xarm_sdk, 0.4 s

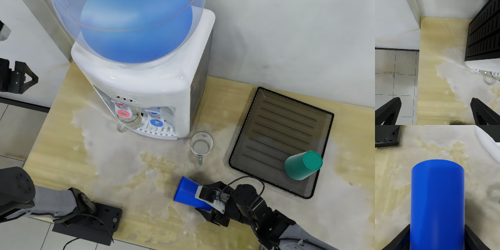R 119 -20 35, 11 80 -59, 99 -15 -1, 65. L 272 485 296, 44 -1 -90, 3 -100 2, 92. Camera 58 14 806, 34 8 -94, 22 -97 0
right.set_servo_cartesian([118.7, -20.1, 34.9, -179.1, -53.8, 80.9])
right.set_gripper_position(598)
left.set_servo_cartesian([272.2, 485.3, 295.6, 178.6, -26.2, 2.2])
left.set_gripper_position(850)

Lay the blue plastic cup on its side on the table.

right.set_servo_cartesian([119.3, -18.5, 35.1, -179.4, -53.8, 80.9])
right.set_gripper_position(389)
left.set_servo_cartesian([272.1, 485.1, 295.7, 178.5, -26.2, 2.2])
